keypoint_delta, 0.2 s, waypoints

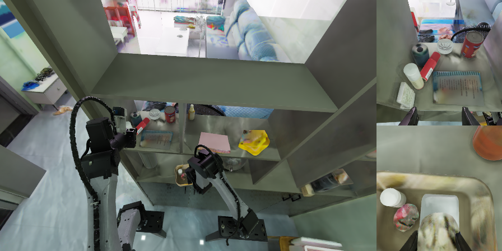R 62 1019 394, -10 76 64, 98 -4 21, 37. L -223 510 371, 5 53 85, 100 -1 -5, 47. Camera 1127, 2 79 62, 100 -3 0

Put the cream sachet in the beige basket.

R500499511514485519482489508 L500500500496500500505500500
